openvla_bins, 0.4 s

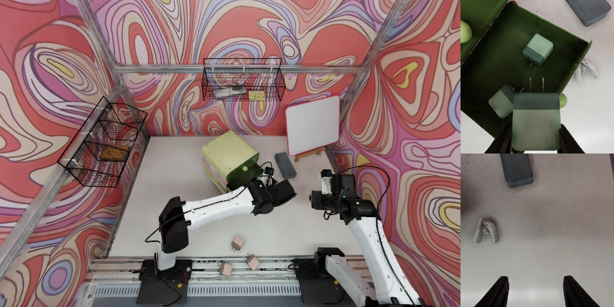R 361 183 780, 1 11 99, 100 3 -2, 50. L 118 165 770, 6 5 100, 95 30 -8, 41. Camera 883, 0 -64 -77

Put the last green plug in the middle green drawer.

128 128 128 128 128 128 133 101 110 159 114 132 150 76
